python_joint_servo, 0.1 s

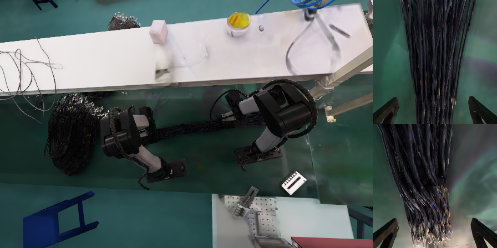R joints 13 101 28 -12 11 -72, 216 -216 85, 11 -18 -98, 99 -8 12, 93. L joints 7 110 35 -14 -17 -86, 227 310 77, -2 29 -96, 100 6 0, 92. Camera 4 12 942, 27 8 -96, -19 -97 -14
right.servo_j([0.226, 1.770, 0.481, -0.216, 0.200, -1.261])
right.gripper.move(0.093)
left.servo_j([0.129, 1.915, 0.609, -0.247, -0.300, -1.501])
left.gripper.move(0.092)

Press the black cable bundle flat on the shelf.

right.servo_j([0.230, 1.827, 0.457, -0.159, 0.199, -1.275])
left.servo_j([0.142, 1.963, 0.610, -0.193, -0.299, -1.478])
left.gripper.move(0.093)
